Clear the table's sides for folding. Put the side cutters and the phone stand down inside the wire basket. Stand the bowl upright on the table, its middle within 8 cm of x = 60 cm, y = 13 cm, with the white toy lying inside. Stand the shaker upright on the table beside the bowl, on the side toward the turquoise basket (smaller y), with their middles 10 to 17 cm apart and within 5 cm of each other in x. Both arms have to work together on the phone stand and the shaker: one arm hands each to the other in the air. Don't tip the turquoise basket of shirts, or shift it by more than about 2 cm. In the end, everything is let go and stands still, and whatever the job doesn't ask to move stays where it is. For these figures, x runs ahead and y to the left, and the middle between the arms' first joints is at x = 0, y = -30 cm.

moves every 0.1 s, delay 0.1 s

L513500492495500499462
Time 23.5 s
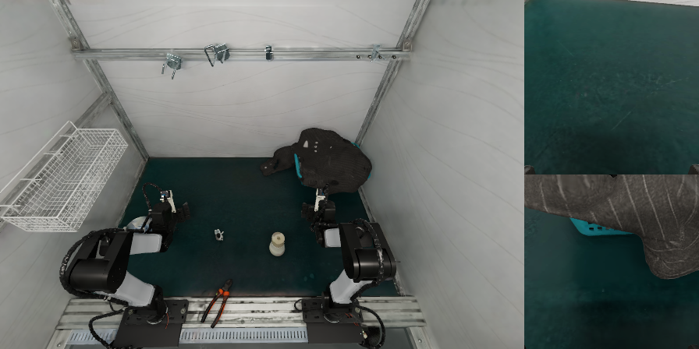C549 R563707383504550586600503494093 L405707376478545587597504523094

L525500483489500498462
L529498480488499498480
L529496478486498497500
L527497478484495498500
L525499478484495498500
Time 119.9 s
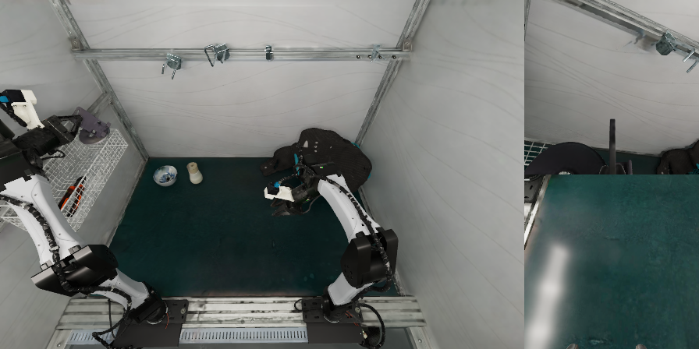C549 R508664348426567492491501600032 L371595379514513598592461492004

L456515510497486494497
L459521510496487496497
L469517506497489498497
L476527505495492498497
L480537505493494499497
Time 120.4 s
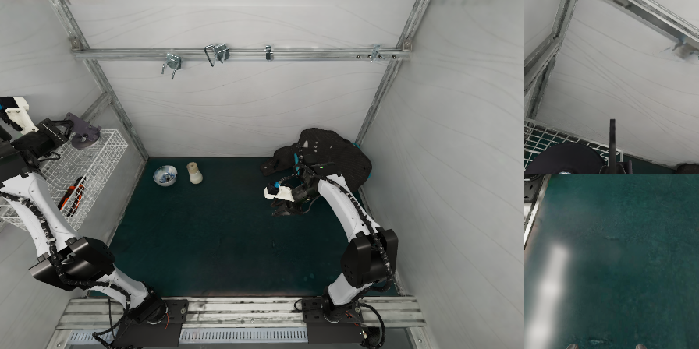C549 R508664348426567492491501600032 L360602381503518598589455506004

L483536503493495499497
L489528499494496502497
L493518496496496504497
L495515495497497504497
L497511495498497504497
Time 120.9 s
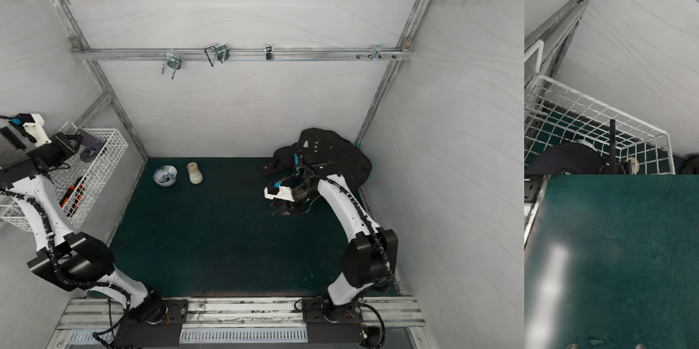C549 R508664348426567492491501600032 L356619383501530596587453514004

L498503496499498504497
L497501496500498504497
L497499496500498504497
L498502496499498503497
L498502497499498503497
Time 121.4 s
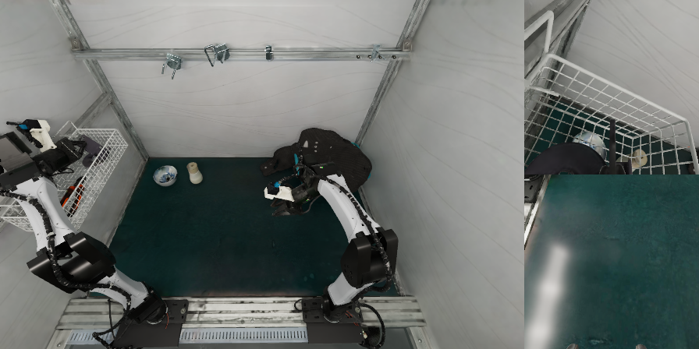C549 R508664348426567492491501600032 L356622383500532595588455515004

L498503496499498502497
L498504496499497502497
L498502495499497502497
L498500496500498502497
L497500497
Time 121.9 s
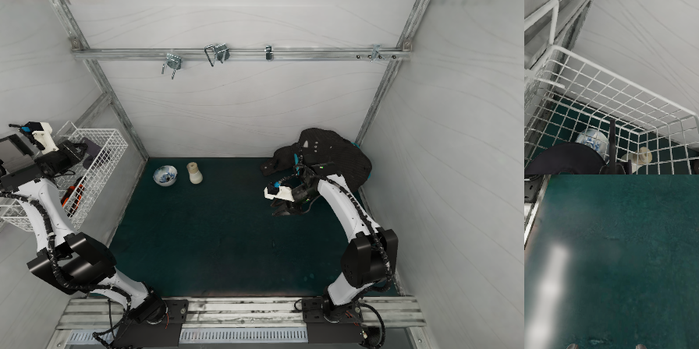C549 R508664348426567492491501600032 L356624382499533594589457516004

L497500497
L497500497
L498500497
L499500498
hold
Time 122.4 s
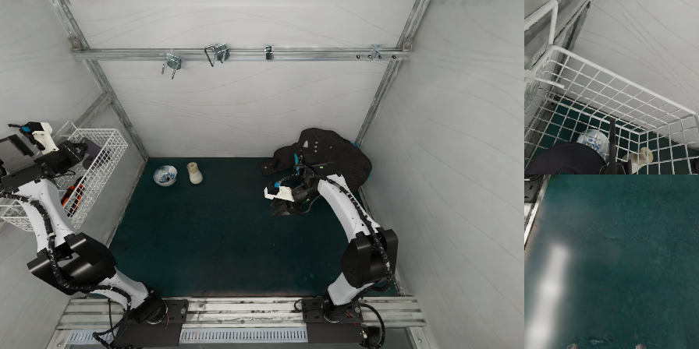C549 R508664348426567492491501600032 L356624382499533594589457516004

hold
hold
hold
hold
hold
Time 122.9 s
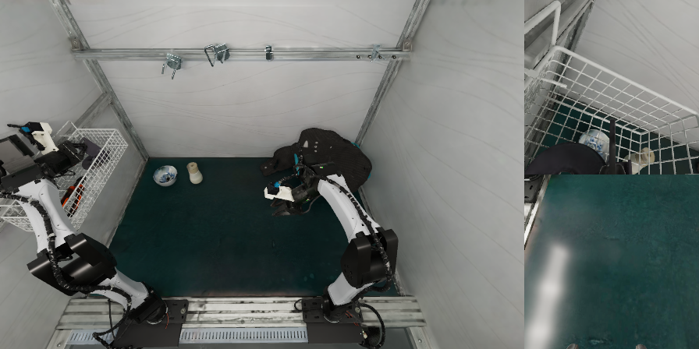C549 R508664348426567492491501600032 L356624382498533594589458517004

L500500499499500499529
L500500499499500499529
L500500500499500499521
hold
L500498500
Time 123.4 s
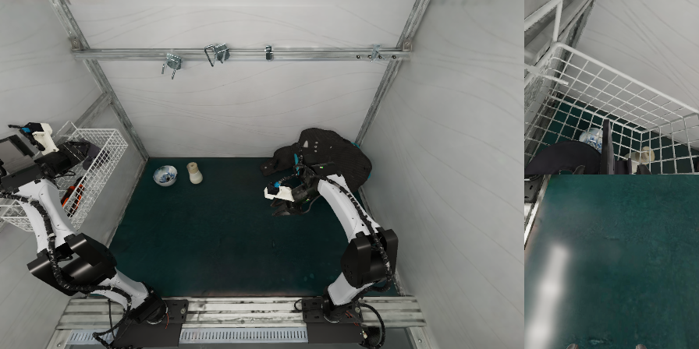C549 R508664348426567492491501600032 L356625382498534594589457517032

L500497500
L500495497503500500500
L500495494505500501500
L499494491507500500500
L500494489508500500500
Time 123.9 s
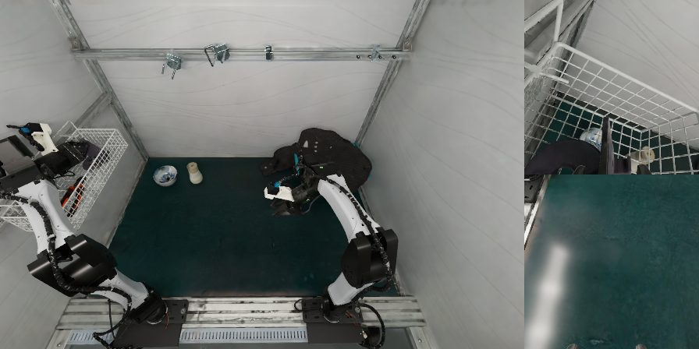C549 R508664348426567492491501600032 L356624380497533594589458518032

L500493489509501499500
L501493490509502499500
L501491491510502499500
L502489492510502499500
L505481493510502499500
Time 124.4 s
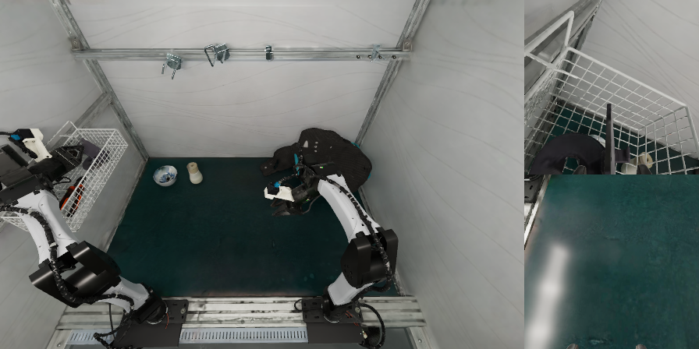C549 R508664348426567492491501600032 L355622376495525597589456516032

L507475494511501499500
L518470493510499500500
L527468492509497499500
L535474490506494499500
L539481491504492499500
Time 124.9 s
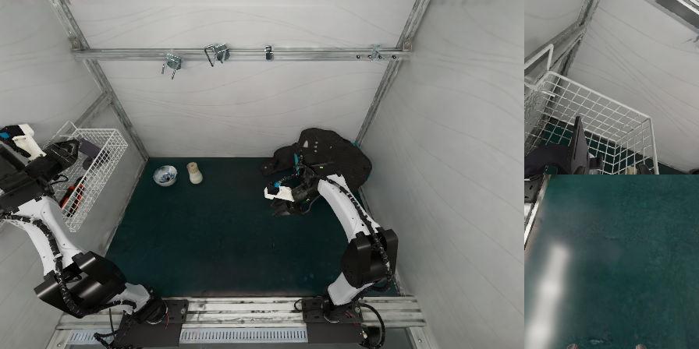C549 R508664348426567492491501600032 L361612372494514599589456512032

L534491492502490497500
L529499493500489496500
L526506494498487494500
L523510495496487494500
L514512497496488495500
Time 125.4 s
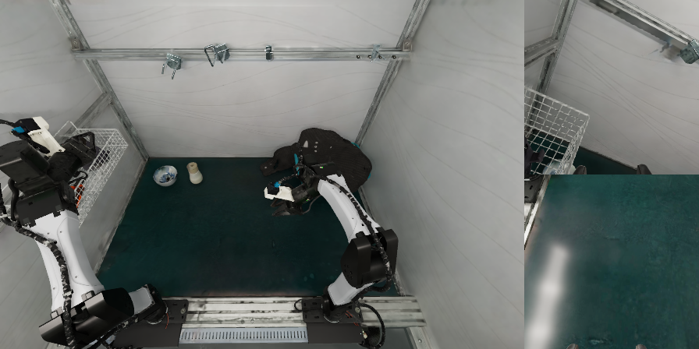C549 R508664348426567492491501600032 L380602368488508599589458514032

L507512497496488495500
L504513499496489495500
L506513501496490496500
L505512500497492496500
L503510500497492497500
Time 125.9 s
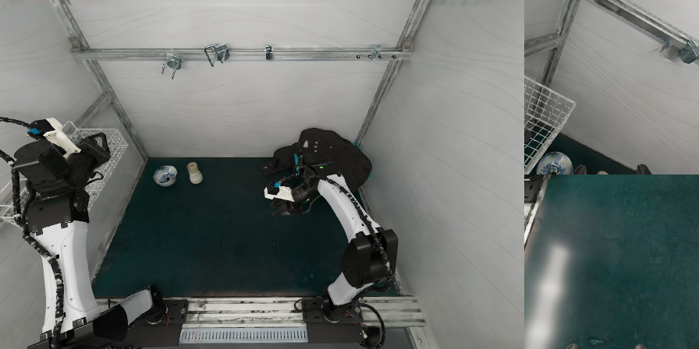C549 R508664348426567492491501600032 L389601365479509597587457523032

L501509500498493497500
L502509502498494497500
L502508502498495497500
L503507502498495497500
L502506502499496498500
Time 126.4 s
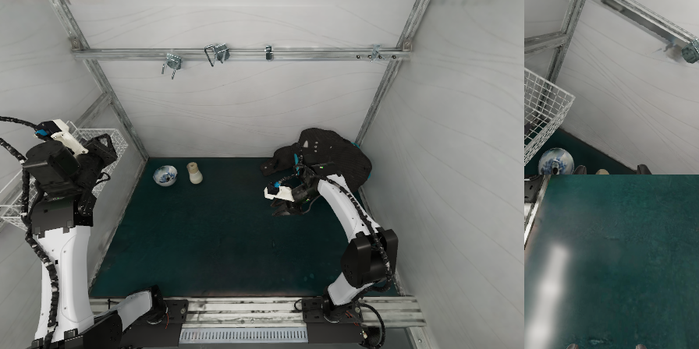C549 R508664348426567492491501600032 L392602364475511596586457527032

L500505501500497498500
L498503501500497498500
L498504502
L499506504
L499506505
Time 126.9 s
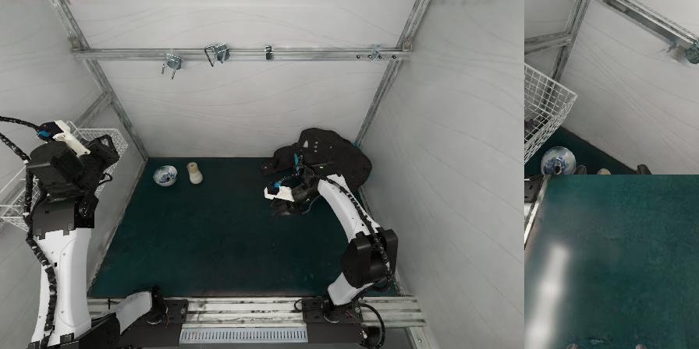C549 R508664348426567492491501600032 L392602363472511595585457530032

L499505505
L499505505
L500505505
L500505504
L500504503
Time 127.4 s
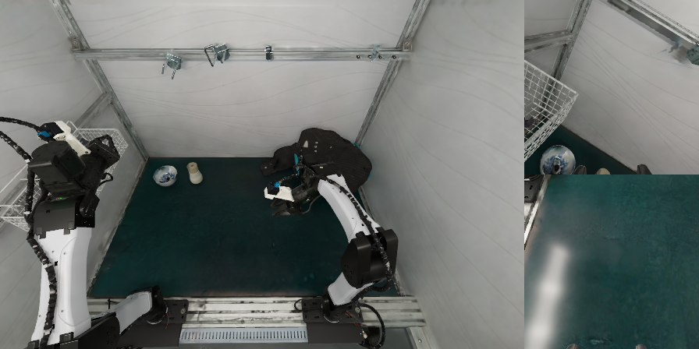C549 R508664348426567492491501600032 L392602364472512595584456531032

L499501502
hold
L500498501
L500497500
L500498500
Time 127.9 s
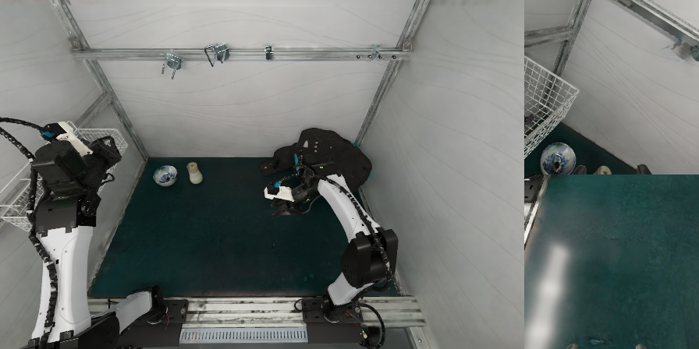C549 R508664348426567492491501600032 L392604365472513595584456531032

hold
hold
hold
hold
hold
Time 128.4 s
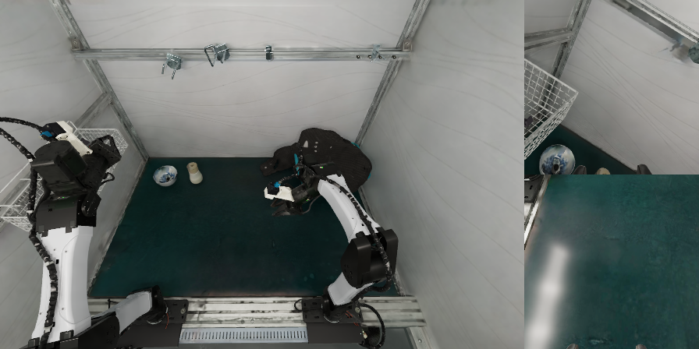C549 R508664348426567492491501600032 L392603365472512595584455531032

hold
hold
hold
hold
hold
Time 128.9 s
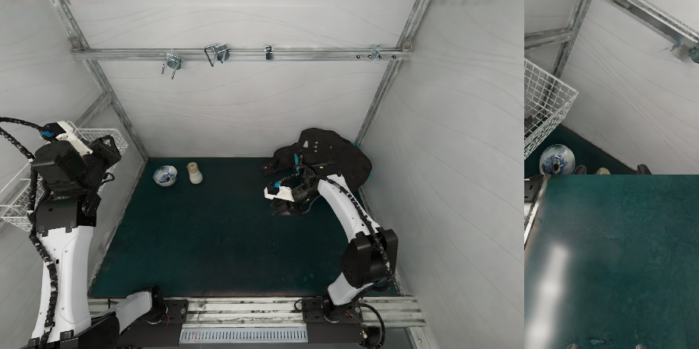C549 R508664348426567492491501600032 L392603365472512595584455531032

hold
hold
hold
hold
hold
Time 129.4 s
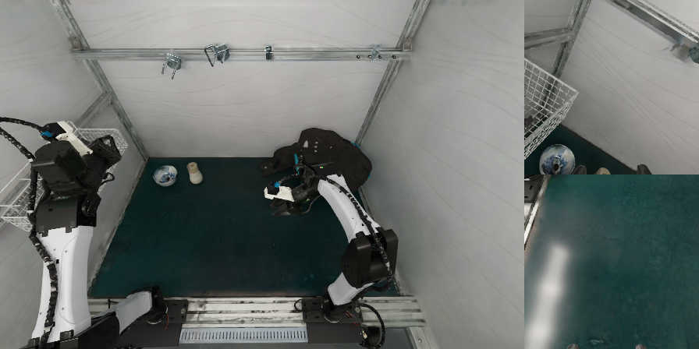C549 R508664348426567492491501600032 L392603365472512595584455531032

done
